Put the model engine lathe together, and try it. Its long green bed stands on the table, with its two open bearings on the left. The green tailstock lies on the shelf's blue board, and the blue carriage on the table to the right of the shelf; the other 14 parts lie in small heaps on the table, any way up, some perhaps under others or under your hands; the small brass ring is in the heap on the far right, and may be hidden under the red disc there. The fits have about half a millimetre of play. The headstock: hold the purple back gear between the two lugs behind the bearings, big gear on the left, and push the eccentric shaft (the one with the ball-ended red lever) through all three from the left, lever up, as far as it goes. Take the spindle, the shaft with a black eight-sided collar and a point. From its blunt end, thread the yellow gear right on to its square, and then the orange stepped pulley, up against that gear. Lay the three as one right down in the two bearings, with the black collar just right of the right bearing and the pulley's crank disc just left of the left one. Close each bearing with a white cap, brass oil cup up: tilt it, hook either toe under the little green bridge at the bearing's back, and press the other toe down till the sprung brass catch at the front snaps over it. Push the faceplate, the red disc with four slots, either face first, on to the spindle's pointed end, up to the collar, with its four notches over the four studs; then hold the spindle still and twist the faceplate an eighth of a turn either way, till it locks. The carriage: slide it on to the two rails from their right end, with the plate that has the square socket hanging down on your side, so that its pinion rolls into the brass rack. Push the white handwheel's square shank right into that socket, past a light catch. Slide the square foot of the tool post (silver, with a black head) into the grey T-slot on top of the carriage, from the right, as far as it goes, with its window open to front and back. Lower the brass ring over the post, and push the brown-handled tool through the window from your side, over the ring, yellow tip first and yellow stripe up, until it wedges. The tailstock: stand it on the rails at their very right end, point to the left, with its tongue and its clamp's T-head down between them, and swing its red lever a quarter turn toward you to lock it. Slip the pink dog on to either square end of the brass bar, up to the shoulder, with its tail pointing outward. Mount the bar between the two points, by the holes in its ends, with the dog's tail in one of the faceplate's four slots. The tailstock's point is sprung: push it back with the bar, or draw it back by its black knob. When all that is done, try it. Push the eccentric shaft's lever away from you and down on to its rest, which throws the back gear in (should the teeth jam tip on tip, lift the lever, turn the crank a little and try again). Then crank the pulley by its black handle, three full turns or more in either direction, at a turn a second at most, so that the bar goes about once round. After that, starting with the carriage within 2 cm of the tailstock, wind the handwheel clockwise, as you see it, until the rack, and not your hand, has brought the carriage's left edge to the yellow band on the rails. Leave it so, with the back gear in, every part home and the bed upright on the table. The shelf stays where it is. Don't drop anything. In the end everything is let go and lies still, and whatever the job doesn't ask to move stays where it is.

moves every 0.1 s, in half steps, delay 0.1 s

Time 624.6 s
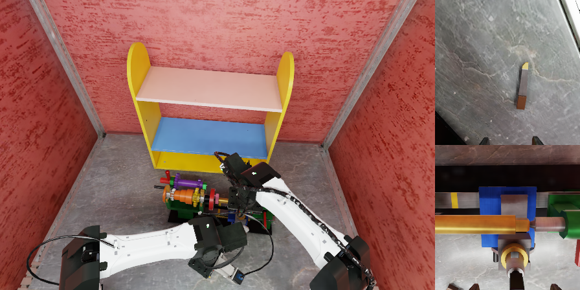C549 R526675336503598522599500490052 L500695300500600507446506416031

L483510475491508513500
L478510479491504513500
L477510480491504513500
L475510479493504515500
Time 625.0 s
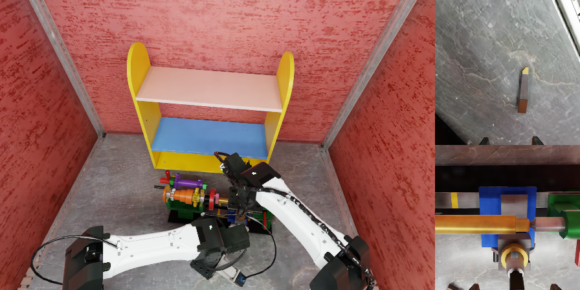C549 R526675336503598522599500490052 L501695299501600507445506417031

L475510479491504513500
L479510482494502510500
L486506484496502507500
L491504487497500505500
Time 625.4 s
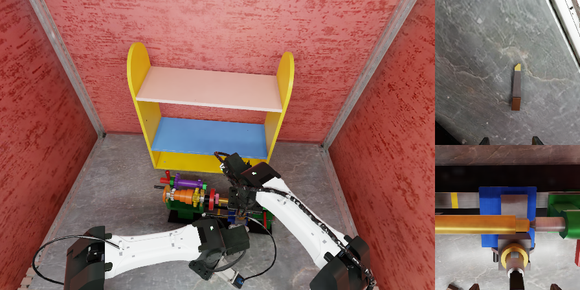C549 R526675336503598522599500490052 L499695298497600505443502418031

L494504491
L495504497
L498504499
hold
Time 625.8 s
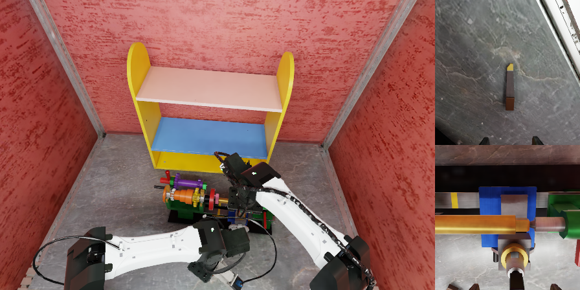C549 R526675336503598522599500490052 L498696296495600504443500418031

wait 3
L522508507502500489500
L544512514504502479500
L538538515504504479500
L530560517504504483500
L511576512501504491500
L507572512502504494500
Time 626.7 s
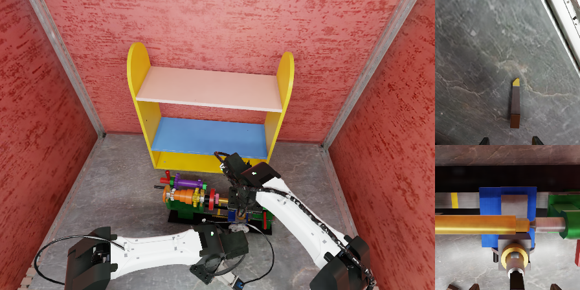C549 R526675336502598522599500490052 L499704296499600504443502418031

L509552513503504492500
L505538510502502494500
L502528511501502498500
L497526508
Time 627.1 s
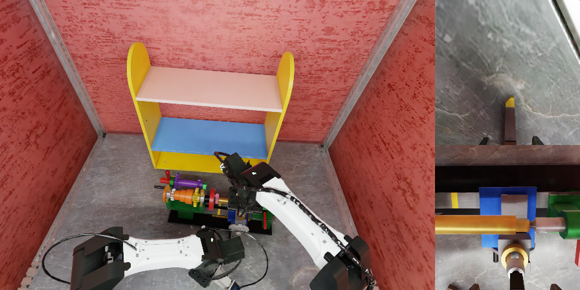C549 R526675336502598522599500490052 L498712296498600503442502419031

L491526506499502502500
L491520506499502502500
L497516508
L501516510
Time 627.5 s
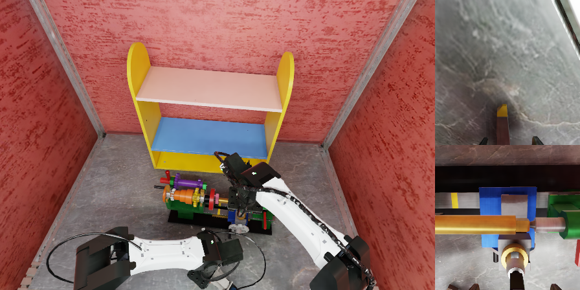C549 R526675336502598522599500490052 L496716296495600503442499418031

L502520508
L503518509
L505516510
L505512510
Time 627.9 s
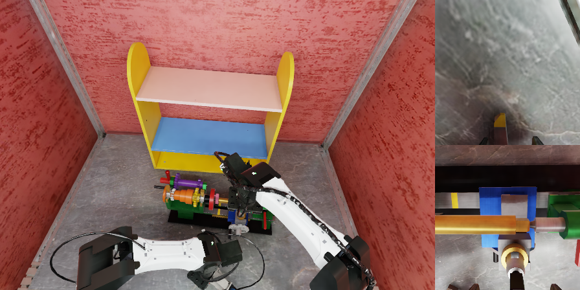C549 R526675336502598522599500490052 L496719296495600502442499419031

L503508509
L503504509
L503502509
L502502508
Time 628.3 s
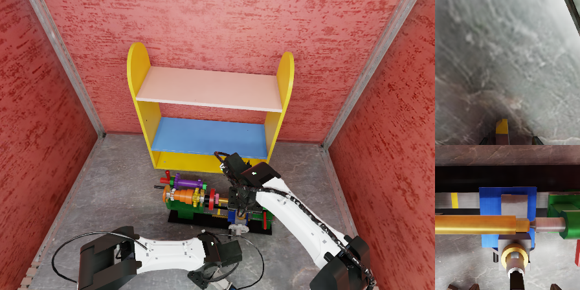C549 R526675336502598522599500490052 L496719296495600503442499419031

L503502509
L503502507
L502502504
hold
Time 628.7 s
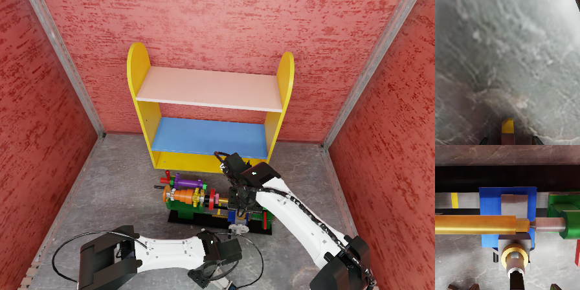C549 R526675336502598522599500490052 L497720297496600503442500419031

hold
hold
L498500499500500500470
L498500499499500502470
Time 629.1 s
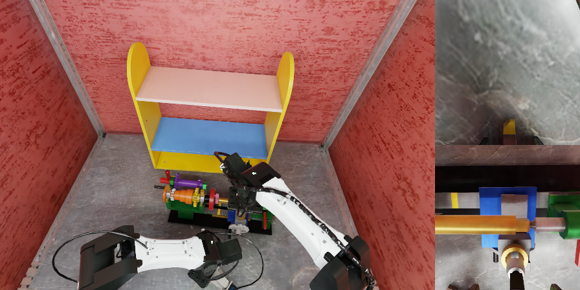C549 R526675336502598522599500490052 L497720297497600503441500419012

L498500499500500500489
L500498500500500500492
L500500500500500500492
L498500499500500500492
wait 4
R502486494500490504500 L485488493497500508492
R501472487496482509500 L473478487496500514492
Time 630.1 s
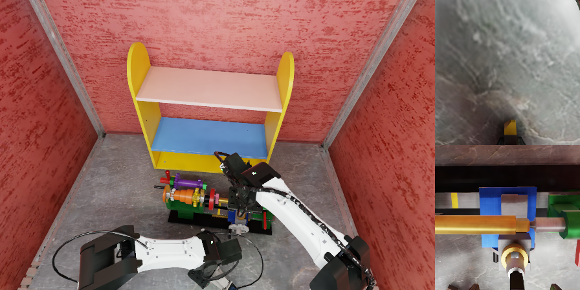C549 R526675336502598522600500490052 L497720297497600503441500419009

R536450488506482509500 L479452484492496509492
R570432488515486510500 L490426482491492503492
R591434492521492509500 L508416491489482495492
R593456496518494505500 L519414500488472490492
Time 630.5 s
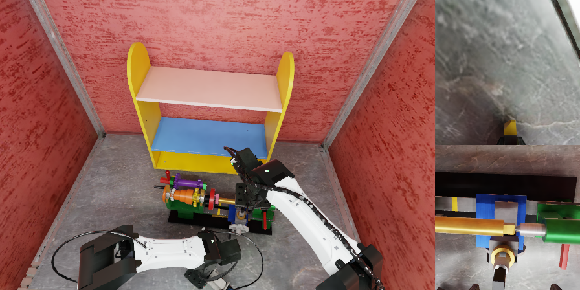C549 R535666338498595530600504494052 L494715294491600498443493418009

R582484502513494501500 L516424505486466489492
R575506501507506500500 L512428508482460491492
R575512494504520498500 L512426508479456491492
R551506490504518500500 L514432504482464491492
